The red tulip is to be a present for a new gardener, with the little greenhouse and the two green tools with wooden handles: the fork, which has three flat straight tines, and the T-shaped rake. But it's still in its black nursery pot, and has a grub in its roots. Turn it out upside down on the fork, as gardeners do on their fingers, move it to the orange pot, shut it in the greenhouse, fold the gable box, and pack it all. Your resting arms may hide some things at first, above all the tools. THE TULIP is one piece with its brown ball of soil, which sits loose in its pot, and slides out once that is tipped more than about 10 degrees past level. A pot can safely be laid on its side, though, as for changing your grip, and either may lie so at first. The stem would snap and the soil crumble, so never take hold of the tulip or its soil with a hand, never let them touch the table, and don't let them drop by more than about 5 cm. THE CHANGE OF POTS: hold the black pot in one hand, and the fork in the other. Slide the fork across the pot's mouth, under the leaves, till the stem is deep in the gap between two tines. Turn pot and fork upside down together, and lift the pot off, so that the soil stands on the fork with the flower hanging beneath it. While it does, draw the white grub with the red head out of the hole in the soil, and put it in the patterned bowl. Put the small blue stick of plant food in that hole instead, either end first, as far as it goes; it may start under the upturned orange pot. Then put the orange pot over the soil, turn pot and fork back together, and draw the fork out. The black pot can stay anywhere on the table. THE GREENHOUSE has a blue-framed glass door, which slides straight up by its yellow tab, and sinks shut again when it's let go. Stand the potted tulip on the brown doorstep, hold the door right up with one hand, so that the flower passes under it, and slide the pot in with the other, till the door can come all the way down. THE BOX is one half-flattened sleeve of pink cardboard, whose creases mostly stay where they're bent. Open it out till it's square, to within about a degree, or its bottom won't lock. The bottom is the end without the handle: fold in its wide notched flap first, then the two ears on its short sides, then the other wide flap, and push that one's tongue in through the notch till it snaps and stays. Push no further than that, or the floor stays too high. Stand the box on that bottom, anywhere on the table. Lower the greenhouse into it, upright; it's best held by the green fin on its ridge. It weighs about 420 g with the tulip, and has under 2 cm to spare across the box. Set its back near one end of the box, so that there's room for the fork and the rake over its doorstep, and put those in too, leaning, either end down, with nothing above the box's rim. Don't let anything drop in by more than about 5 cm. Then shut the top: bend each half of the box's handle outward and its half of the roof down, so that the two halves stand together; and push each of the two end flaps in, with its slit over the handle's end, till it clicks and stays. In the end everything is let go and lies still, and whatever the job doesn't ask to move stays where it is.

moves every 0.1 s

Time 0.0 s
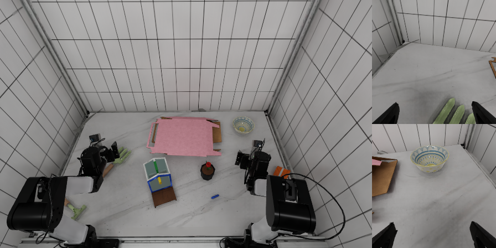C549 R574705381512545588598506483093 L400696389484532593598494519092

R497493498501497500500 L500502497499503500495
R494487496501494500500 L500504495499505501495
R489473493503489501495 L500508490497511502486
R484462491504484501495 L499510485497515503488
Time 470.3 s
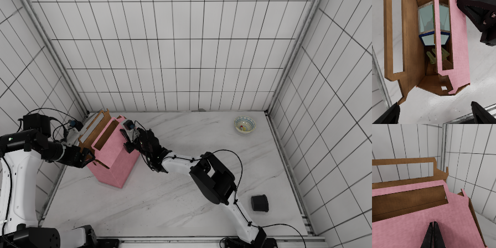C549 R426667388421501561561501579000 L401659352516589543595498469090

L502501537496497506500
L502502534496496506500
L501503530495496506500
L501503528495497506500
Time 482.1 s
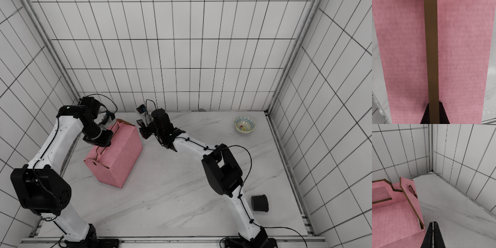C549 R441672405423529558560501580000 L413676375507597522596500471006

R506478496504500504500
R503480497503500503500
R501482497502500503500
R502482497502500503500
R502482497502500503500
R502482497502500503500
R502482497502500503500
R502482497502500503500
R502483498502500503500
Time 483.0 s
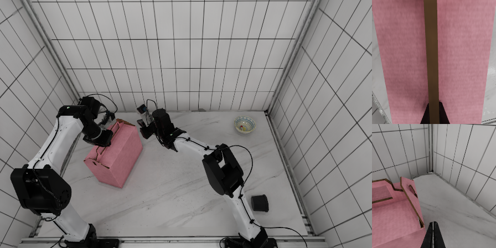C549 R442672405423528557560501580000 L413676375507597522596500471006

R502484498502500502500
R502486498
R501491499
R501493499
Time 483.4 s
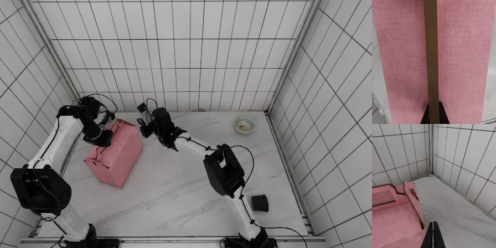C549 R442669404423527558560501580000 L413676375507597522596500471006

R501493499
R501494499
R501494499
R501494499
R501494499
R501494499
R501494499
R501495499
R500497500
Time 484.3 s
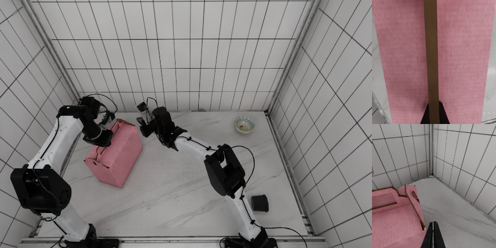C549 R442667404423526558560500580000 L413676375507597522596500471006

hold
R500503500
R500503500
R500503500
R500503500
R500503500
R500503500
R500503500
R500503500
R499502496
R499500492
R498498482
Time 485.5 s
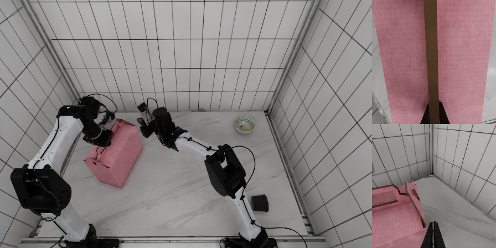C549 R443668403423527558560501580000 L413676375507597522596500471006

R497494474501499501500
R490492463501498501500
R485491457502496502500
R488493470501498502500
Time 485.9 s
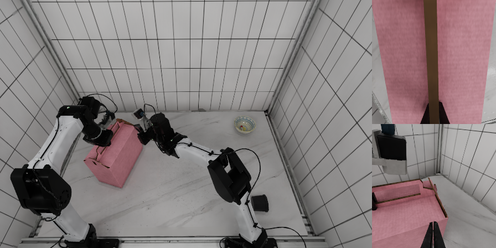C549 R440667391420527554556500583000 L413676375507597522596500471006

R489497471501498502500
R490499471500499502500
R493502475
R488499469500498501500
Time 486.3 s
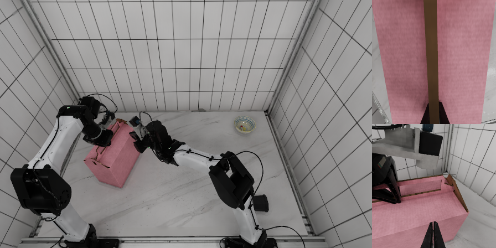C549 R437668382418527551553501585000 L413676375507597522596500471006

R487497466501497502500
R491497473
R490498470500498502500
R489498468500498502500
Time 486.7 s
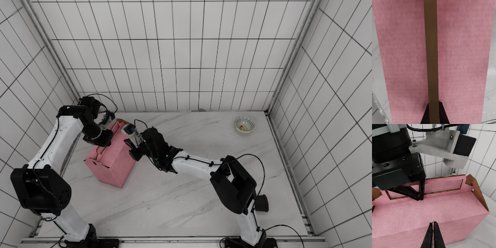C549 R434667372416526547549500587000 L413676375507597523596500471006

R491500474
R489499469500498501500
R488499467500498501500
R491500474
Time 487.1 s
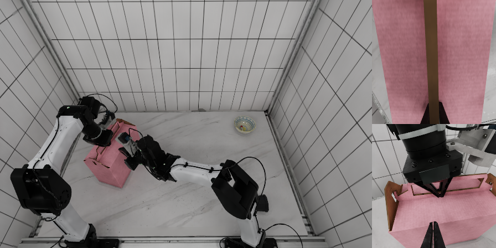C549 R430667361414527543544500590000 L413676375507597523596500471006

R490500471500498501500
R491500473
R492501474500499501500
R492500475
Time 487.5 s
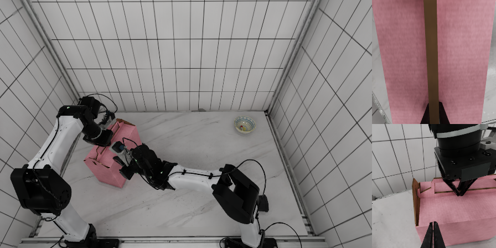C549 R427668351412526539541500591000 L413676375507597523596500471006

R493500480500500501500
R495500485500500501500
R496500488
R496501489
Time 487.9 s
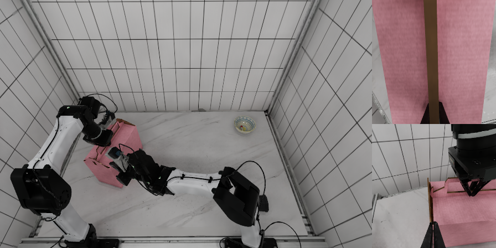C549 R425668346411526537539500592000 L413676375507597523596500471006

R497500492
R497500492500501501500
R497500493
R497500492500501501500
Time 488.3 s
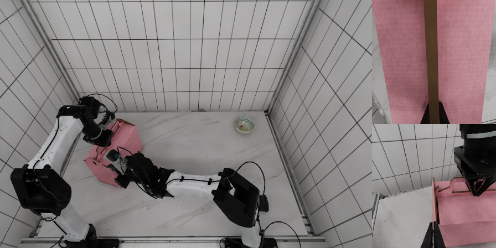C549 R424668343411526537538500592000 L413676375507597523596500471006

R497500492
R498501494
R499501497
hold
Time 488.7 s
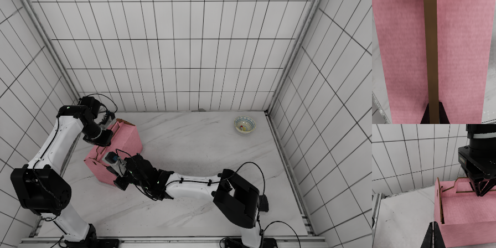C549 R424668342411526537538500593000 L413676375507597523596500471006

hold
hold
hold
hold
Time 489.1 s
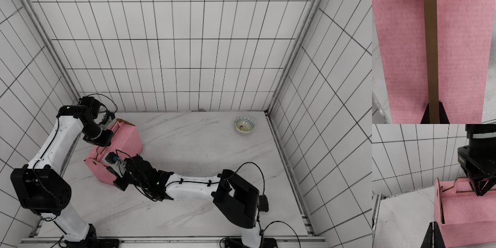C549 R423668341411525538539500592000 L413676375507597523596500471006

hold
hold
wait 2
R493505502499499499500
R486508503498499498500
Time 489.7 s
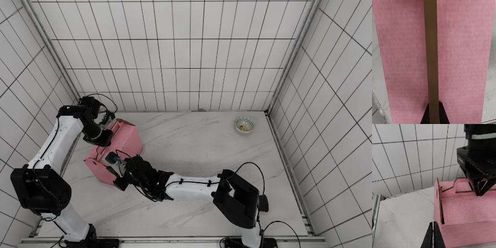C549 R423667342411525538539500592000 L413676375507597523596500471006

R475509505
R465512507
R461518508498499497500
R462522509498500496500
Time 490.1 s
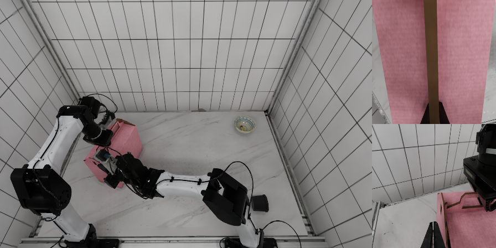C549 R414666344410522537538501592000 L413676375507597523596500471006

R473521517498502496500
R483519524498504496500
R494517525498504496500
R499516525498504496500
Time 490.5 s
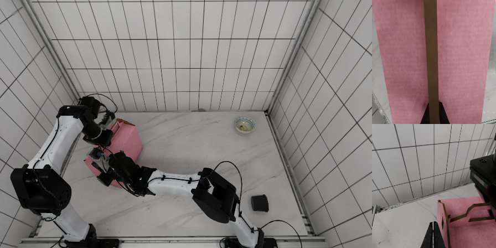C549 R408667347410522538540501592000 L413676375507597523596500471006

R502517525498504496500
R502517523498504496500
R500517520499503497500
R499516519499503497500
